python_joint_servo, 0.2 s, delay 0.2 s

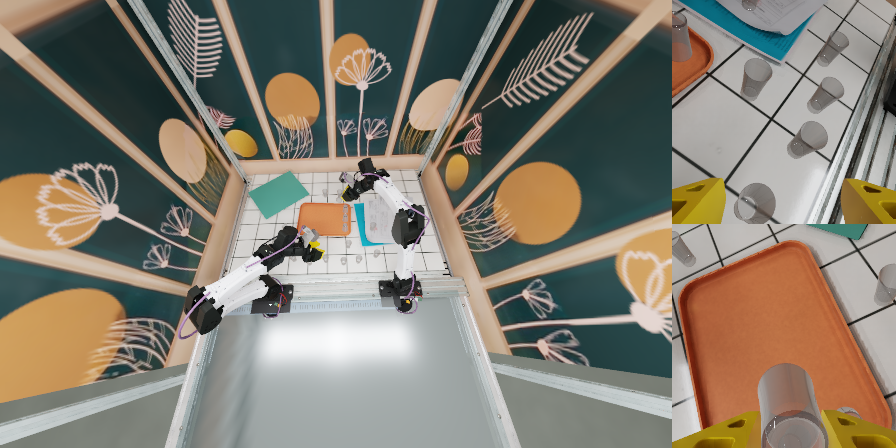R joints 21 116 107 -53 -38 -35, 423 -55 194, 15 70 -70, 91 -37 -17, 25. L joints -41 50 31 -19 27 -5, 156 65 159, 23 -81 -55, -82 -46 34, 51. Camera -167 -11 946, 49 0 -87, -3 -100 -2
right.servo_j([0.367, 2.018, 1.870, -0.931, -0.668, -0.610])
right.gripper.move(0.025)
left.servo_j([-0.723, 0.868, 0.547, -0.334, 0.468, -0.085])
left.gripper.move(0.051)

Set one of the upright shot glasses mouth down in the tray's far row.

right.servo_j([0.413, 2.181, 2.092, -1.132, -0.427, -0.808])
right.gripper.move(0.011)
left.servo_j([-0.923, 0.938, 0.588, -0.478, 0.155, -0.031])
left.gripper.move(0.052)
